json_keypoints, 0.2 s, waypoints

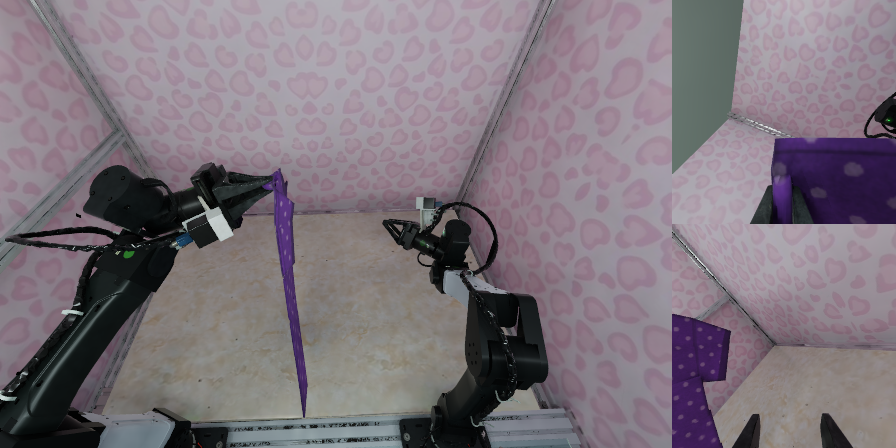R 461 -224 249, 65 76 0, 60 -52 -61, 38. L 274 36 555, 13 -97 20, -26 -23 -94, 11. Camera -67 -64 832, 67 -1 -74, -3 -100 -2
{"right": {"points": [382.1, -314.4, 248.7, 443.5, -208.8, 266.6, 477.9, -238.5, 231.2]}, "left": {"points": [258.1, 152.3, 530.4, 269.4, 32.2, 540.1, 277.6, 39.5, 569.5]}}

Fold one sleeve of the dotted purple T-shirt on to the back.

{"right": {"points": [396.7, -304.7, 250.3, 444.5, -194.5, 278.3, 481.4, -215.6, 240.7]}, "left": {"points": [276.4, 147.1, 514.7, 276.5, 28.5, 535.6, 282.9, 33.4, 553.9]}}
